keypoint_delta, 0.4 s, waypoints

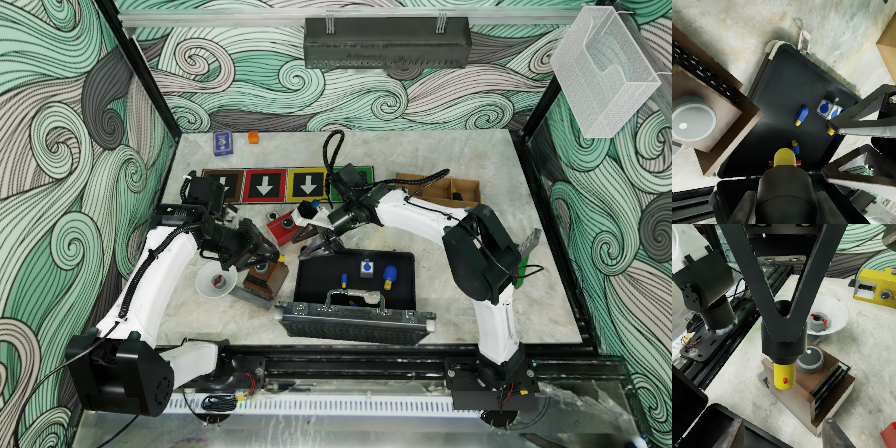R -95 737 386, -84 36 -41, -40 12 91, 42. L -165 714 358, 56 81 15, 72 -57 39, 32. Camera 888, -1 85 52, 100 2 0

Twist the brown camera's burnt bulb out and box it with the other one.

R487503498494498506499497499 L501500501488510494512491507
